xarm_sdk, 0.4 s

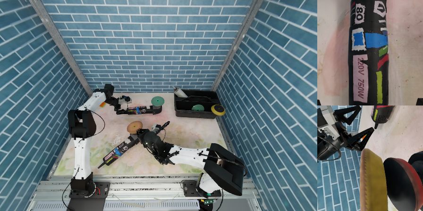R 273 52 160, 71 62 -34, -25 -23 -94, 17. L 514 177 88, 16 -62 -76, -99 -8 -15, 92. Camera -55 -56 798, 64 -2 -77, -1 -100 1
right.set_servo_cartesian([273.0, 51.8, 159.6, -109.6, -0.3, -48.5])
right.set_gripper_position(154)
left.set_servo_cartesian([514.3, 176.5, 87.7, -169.0, -39.0, -92.5])
left.set_gripper_position(846)

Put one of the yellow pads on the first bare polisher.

right.set_servo_cartesian([272.6, 51.2, 158.1, -109.8, -0.4, -48.4])
right.set_gripper_position(157)
left.set_servo_cartesian([514.3, 176.6, 87.8, -168.9, -38.9, -92.6])
left.set_gripper_position(850)
